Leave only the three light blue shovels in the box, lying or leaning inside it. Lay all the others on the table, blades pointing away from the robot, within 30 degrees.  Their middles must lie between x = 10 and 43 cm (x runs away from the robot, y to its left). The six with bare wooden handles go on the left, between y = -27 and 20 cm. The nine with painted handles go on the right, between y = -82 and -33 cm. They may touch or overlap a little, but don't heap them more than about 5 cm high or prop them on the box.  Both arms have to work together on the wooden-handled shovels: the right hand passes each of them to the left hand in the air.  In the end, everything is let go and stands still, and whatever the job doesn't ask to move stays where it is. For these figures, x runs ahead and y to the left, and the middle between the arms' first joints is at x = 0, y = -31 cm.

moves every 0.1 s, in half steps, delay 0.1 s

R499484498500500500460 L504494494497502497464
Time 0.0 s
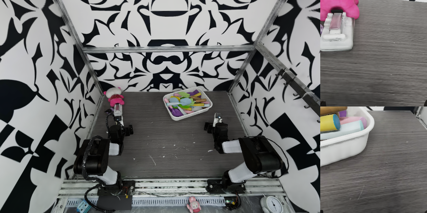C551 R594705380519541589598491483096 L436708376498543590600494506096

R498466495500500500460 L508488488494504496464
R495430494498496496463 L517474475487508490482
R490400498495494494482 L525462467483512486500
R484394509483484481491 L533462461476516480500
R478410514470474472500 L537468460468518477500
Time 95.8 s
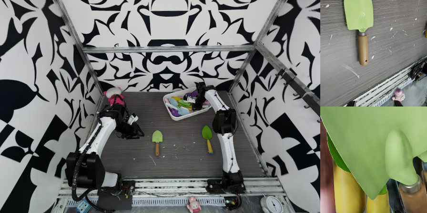C551 R565715417485597518534488593039 L472682339563577499577437501038

R507520501498502495500
R506520499498502495500
R506520499
R506520499
R506520499
R506520499
R506520499
R506520499
R506520499
R506518499
R506518499
R504516498
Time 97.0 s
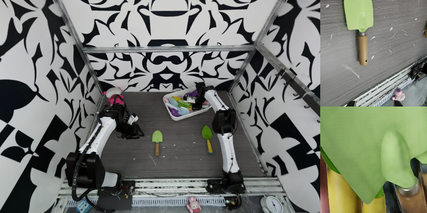C551 R566715418486597519535487593039 L472682339563577499577437501038

R503516497
R503516497
R502516495497502497461
R502516495495502498460
R503510497497502499480
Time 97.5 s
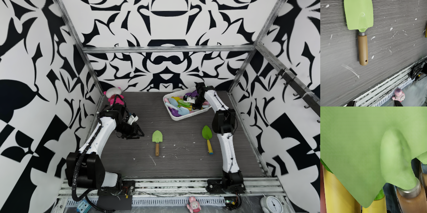C551 R566716418486597519535487593021 L472682339563577499577437501038

R502510495497502499480
R502510495497502499480
R502510495
R502510495
R502510495
R502510495
R502510495
R502510495
R502510495
R502510495
R502510495
R503490497500500500490
R504470498504500500490
R503450501511488500490
R503432501517476499490
R504420498519462498490
R502408495519452498490
R500404489517446499490
R498398486518442501490
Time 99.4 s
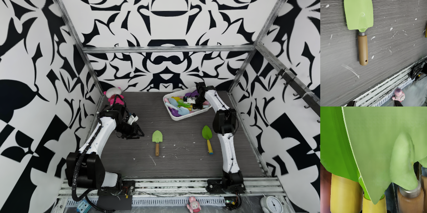C551 R566714418486597520520483597021 L472681339563577499577437501038

R499390483518442501490
R500386480518442501490
R499370472517446503490
R500358465515452504490
R501334449516466506490
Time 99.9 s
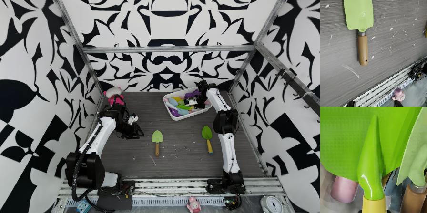C551 R565708413482597515488483598021 L472681339563577499577437501038

R503354457516478506490
R503346442514488507490
R502382455510492507490
R502418466507496506490
R502444479504496505490
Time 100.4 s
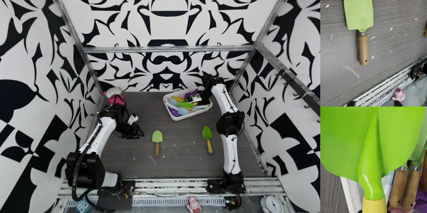C551 R565690407479596517478479595021 L472681339563577499577437501038

R501450488507496506490
R500448491509498505490
R499452494509498505490
R500452496510498507490
R500452496511498506490
R500452496511498506490
R500452496511498506490
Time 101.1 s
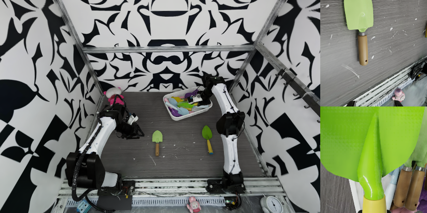C551 R565690405480597514477482596021 L472681339563577499577437501038

R500442500513498505490
R499440503514498507490
R501440502514498507490
R500446500513498505490
R500452496511498506490
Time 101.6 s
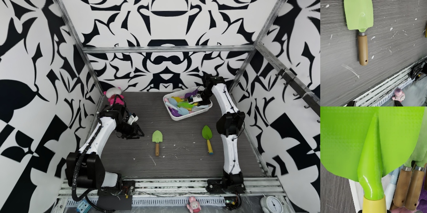C551 R565690405479597515477481596021 L472681339563577499577437501038

R500452496511498506490
R501452497511498506490
R500442500513498505490
R499440503514498507490
R501440502514498507490
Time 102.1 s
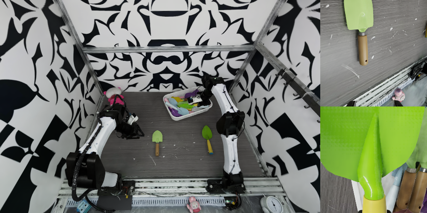C551 R565691405480597513477482596021 L472681339563577499577437501038

R500448500511498506490
R500452496511498504490
R501452497511498506490
R501454497511498506490
R501454497511498506490
R500450500511498506490
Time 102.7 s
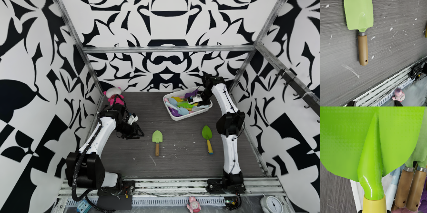C551 R565690405480597514477482596021 L472681339563577499577437501038

R500444500513498505490
R501444502513498505490
R500448500513498505490
R500448500513498505490
R499450498511498506490
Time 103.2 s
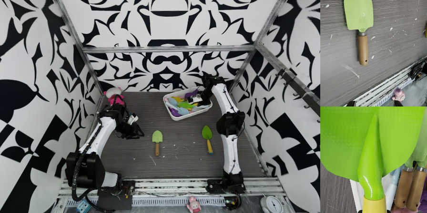C551 R565690405480597514477481596021 L472681339563577499577437501038

R500450500511498506490
R499450492511500506490
R498450486511504504490
R495450459508516503490
R492440442512530501490
R485432423513550499490
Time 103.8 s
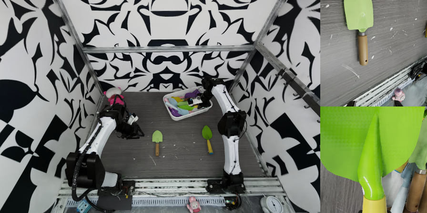C551 R566693397482598508483489598021 L472681339563577499577437501038

R480428421518564496490
R482438425517578494490
R487452427516586493490
R491462432516592493490
R496468432516594493490
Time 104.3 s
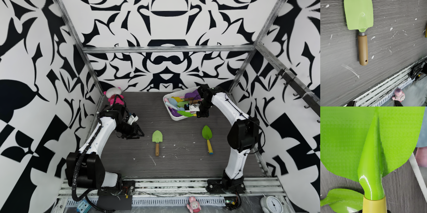C551 R561690377494599512521490597021 L472681339563577499577437501038

R496470432520596496490
R498470433522596495490
R498472431526596495490
R498476431529596496490
R498486426531598495490
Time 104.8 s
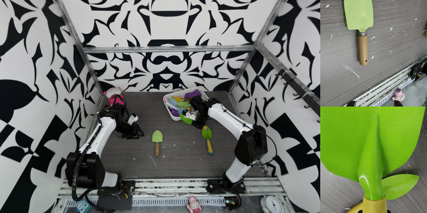C551 R558692358510599513565483574021 L472681339563577499577437501038

R501492428533598496490
R500514432536598497490
R502530436538598496490
R505552458539588498490
R503566481539578500490
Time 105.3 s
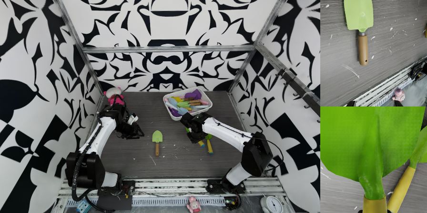C551 R557700341525596513589472536021 L472681339563577499577437501038

R502562505535556504490
R497558519529536507490
R492544526525520506490
R490534526522510505490
R490522526519506504490
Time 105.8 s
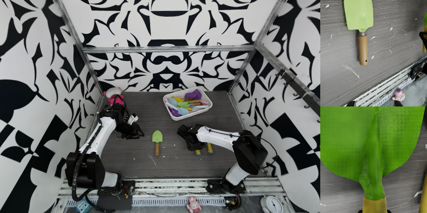C551 R558715336531594514594468507021 L472681339563577499577437501038

R495516524517504503490
R497504523514502502490
R498494521514502502490
R500488520513502501490
R503486516511500500490
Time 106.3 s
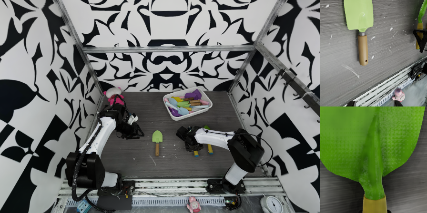C551 R557720338529594516595470505021 L472681339563577499577437501038

R505486515511500500490
R505486515511500500490
R507486515510500498490
R506484513510500498490
R507484515510500498490
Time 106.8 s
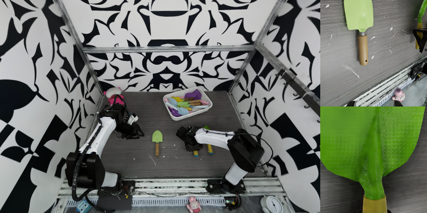C551 R557720338529594517595470505021 L472681339563577499577437501038

R507484515510500498490
R507484515510500498490
R506484513510500498490
R507484515510500498490
R504486514508500499490
R503486512509500500490
R503486512509500500490
R503486512509500500490
R502486510509500500490
R502486510509500500490
R502486510507500501490
R502484510507500501490
R500484511507500501490
R500484511507500501490
R502484510507500501490
R502484510507500501490
R502482510507500501516
R500478511507500501516
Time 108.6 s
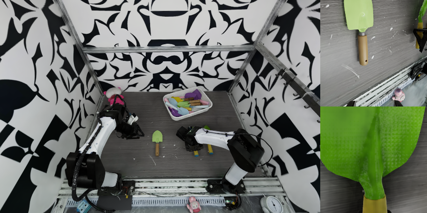C551 R557720338530594518595469505021 L472681339563577499577437501038

R497462508507500501514
R492444506507500501500
R484396514505488502500
R476354526505478502500
R487342554500456500500
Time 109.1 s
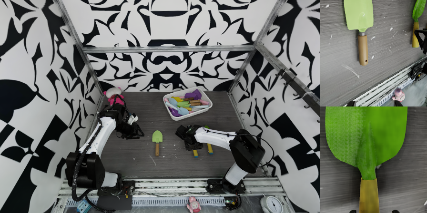C551 R555714339529594519595469506035 L472681339563577499577437501038

R505354570494438496500
R526392583487424490500
R534420592485418487500
R525446596485410487500
R514462599486406489500
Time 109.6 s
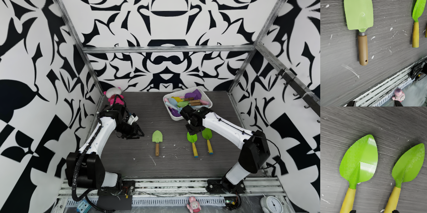C551 R556690359520594527586469542035 L472681339563577499577437501038

R506472602489404490500
R501470609493404494500
R497470617498404495500
R494470623503404497500
R492474630505404496500
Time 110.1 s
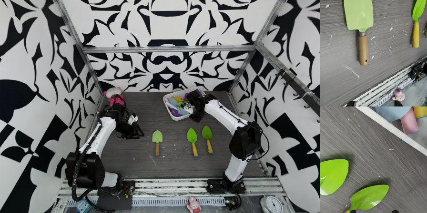C551 R559688378514595527555470578035 L472681339563577499577437501038

R492476635506404495500
R492480635509410496500
R493482626506418495500
R494484595505436496500
R493486569503452497500
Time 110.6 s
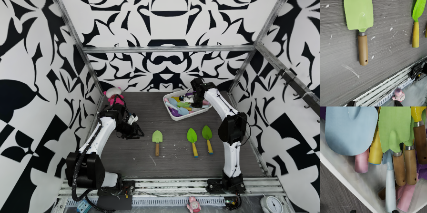C551 R559687409502593536508464593035 L472681339563577499577437501038

R494488531498470501500
R495488513496480502500
R498488501497488503500
R500490496497492503500
R501490497499494503500
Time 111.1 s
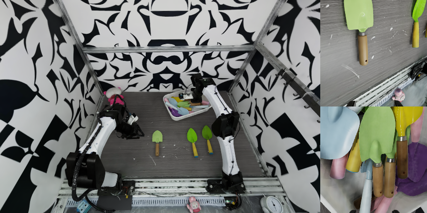C551 R558687413499594535497465594035 L472681339563577499577437501038

R500488500
R500488504502496505500
R500488504502498505500
R500488504502498505500
R500488504502498505500
R500488504502498505500
R500488504502498505500
R500488504502498505500
R500488504502498505500
R500488504502498505500
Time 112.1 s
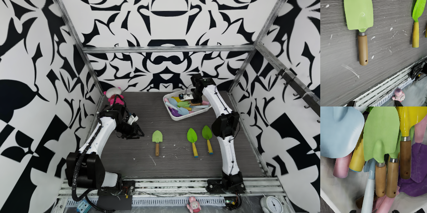C551 R558687413499594533496467594035 L472681339563577499577437501038

R500488504
R499490503
R498494501
hold
hold
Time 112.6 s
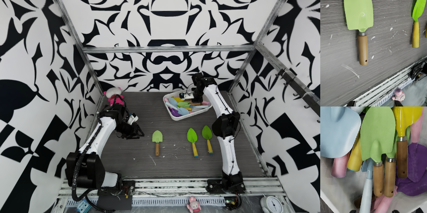C551 R559686413497594534496466594035 L472681339563577499577437501038

hold
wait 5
R518512512503498503500
R538520522504498505500
R558532536509498509500
R565520548519498513500
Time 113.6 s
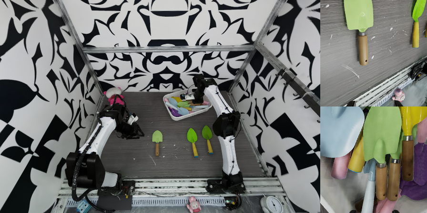C551 R563692415496595531496468595035 L472681339563577499577437501038

R561512554525494517500
R536486547527492516500
R518478555530492513500
R509488559527492512500
R506512557521492508500
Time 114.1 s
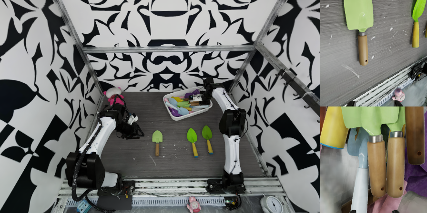C551 R575700423489592538499462592035 L472681339563577499577437501038

R505524541514494507500
R503542536508496503500
R497542532505498502500
R492538530505498502500
R489530529507500501500
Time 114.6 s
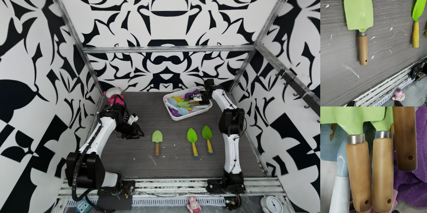C551 R576707428486591540498459591035 L472681339563577499577437501038

R490516526508500503500
R489508525508500503500
R493512523507500501500
R491514519
R491514519
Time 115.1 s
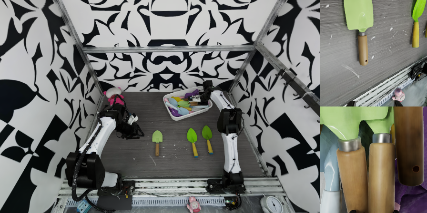C551 R576712431486590542498458591035 L472681339563577499577437501038

R492516517
R491514515
R491510510
R492508508
R492508506
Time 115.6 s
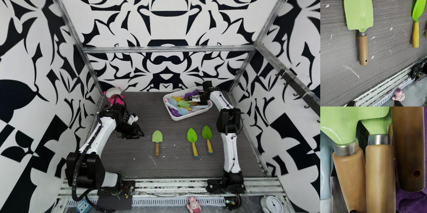C551 R576713433486589543498457590035 L472681339563577499577437501038

R492508506
R492508506
R492508506
R492508506
R492508506
R492508506
R492508506
R492508506
R492508506
R492508506
R494508505
R494506505
R494506505
R494506505
R494506505
R494508505
R494506505
R494506505
R494506505
R494506505
R494506505
R494506505
R494504505501500502464
R495500504501500502464
R496506495498500501478
R502502495497500499478
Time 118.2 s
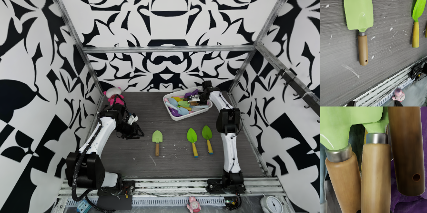C551 R575713434485589544498455589023 L472681339563577499577437501038

R502504495497500499478
R502502495
R502502495
R504502494
R504502494
R504502494
R502502495
R502502495
R502502495
R502502495
R502502495
R502502495
R502502495
R502502495
R502502495
R502502495
R502502495
R502502495
R502502495
R502502495
R502502495
R502502495
R502502495
R503480497
R503458497
R506428495504500485490
R510400493512498473490
R513382494518496461490
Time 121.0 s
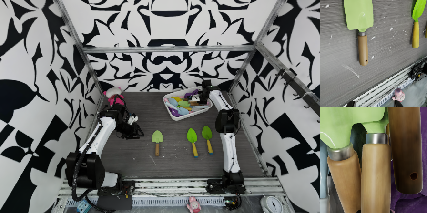C551 R575712433489590541497458591023 L472681339563577499577437501038

R520366491521494453490
R539352485518494448490
R561344479518494446490
R558364483515496460490
R585364480515498474490
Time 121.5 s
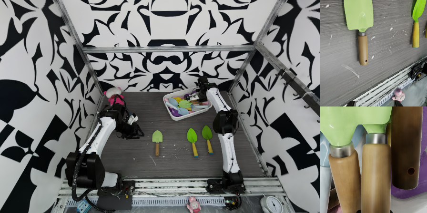C551 R577702431510589544481458589023 L472681339563577499577437501038

R608356482515500485490
R595368486516500491490
R572378494519502494490
R563366485523500497490
R567346474523496498490
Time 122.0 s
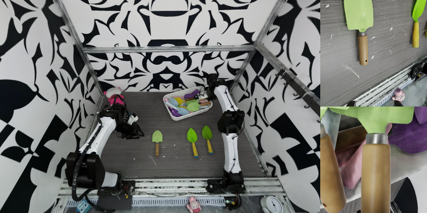C551 R593694428519589542479462590023 L472681339563577499577437501038

R555354476524496500490
R571342464524498500490
R575340453522498499490
R548370461518496501490
R525394473518496501490
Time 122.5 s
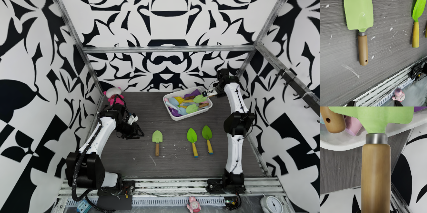C551 R604680424520587546478458588023 L472681339563577499577437501038

R506414484518496501490
R498426490516496502490
R499432492516496502490
R499432492515498500490
R499430494518498501490
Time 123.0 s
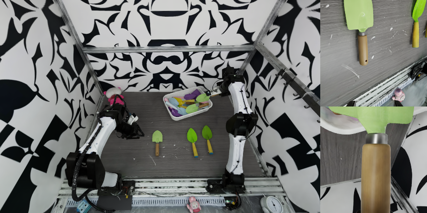C551 R607676422519586546477458588023 L472681339563577499577437501038

R499430494518498501490
R499430494518498501490
R500428496518498501490
R500426496520498500490
R501428497518498501490
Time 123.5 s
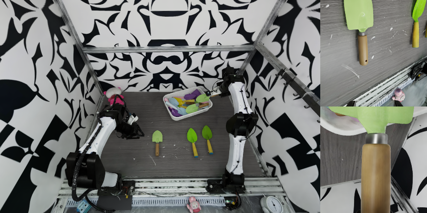C551 R607676422519587546477458588023 L472681339563577499577437501038

R501436497517500499490
R502440499515500500490
R502442499515500500490
R502442499515500500490
R502442499515500500490
R502442499515500500490
R502444499515500500490
R502444499515500500490
R502444499515500500490
R502444499515500500490
R502444499515500500490
R502446499513500501490
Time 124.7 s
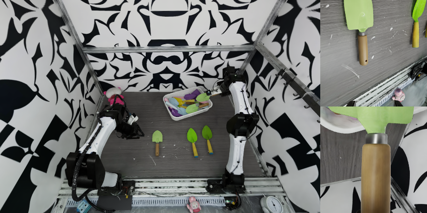C551 R606673421519586548477456587023 L472682339563577499577437501038

R502460499511500500490
R503478501506500499490
R503494501
hold
R503500503
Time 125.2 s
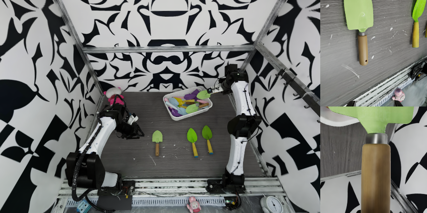C551 R606667421519583552477452585023 L472682339563577499577437501038

R503500503
R492500492501502506490 L500500500500500500522
R482500484500504511490 L500500500500500500522
R447502454501510532490 L500500500500500500511
R414496431503518551490
R393490418502526569490 L505492496502492495500
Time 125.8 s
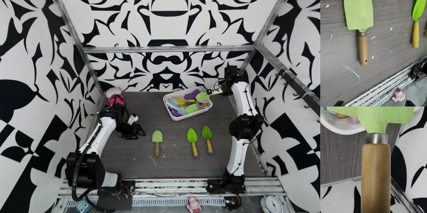C551 R601670413512587548484454587023 L472682339563577499577437501060

R385482424503530580490 L508484492506486489500
R390490435496534585490 L518474487513470475500
R395506435486534587490 L531464486519458463500
R397514436477534587490 L536464493522450455500
R396514435471534587490 L540462506523450453500
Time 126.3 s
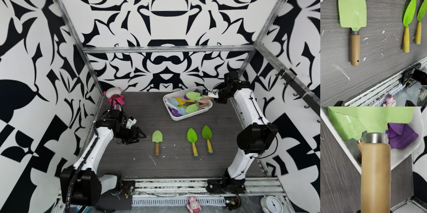C551 R584667398484587547518455588023 L474680334569571513570430509060

R396508435467532587490 L542466516522452451500
R396502435464530586490 L541468523521456449500
R398502434459528584490 L540468526521456449500
R400502433454526584490 L537464529523454448500
R400502433449524582490 L534462531522456451500
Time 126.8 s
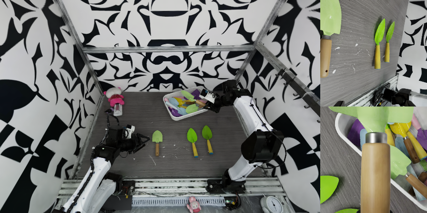C551 R567670384452580536549490587023 L481680330579549538546413516060

R401500435445522579490 L529458535523456453500
R401498435442518576490 L519454538521460460500
R402498432439516575490 L512456536518466468500
R403498429434512573490 L498456536518474477500
R405498429433510571490 L494458531514480483500
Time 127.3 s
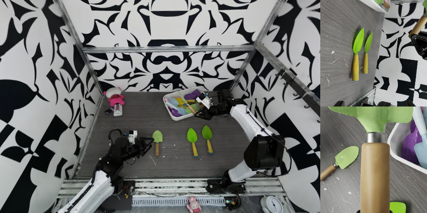C551 R549673368423561519553545571023 L488679330579529554524404516060

R404494431430506569490 L494466525512486488500
R403494429428502565490 L497472517511490491500
R407490434432498559490 L496476515512492492500
R415488437439496554490 L497478512510494493500
R426484447448496545490 L498480510511494495500
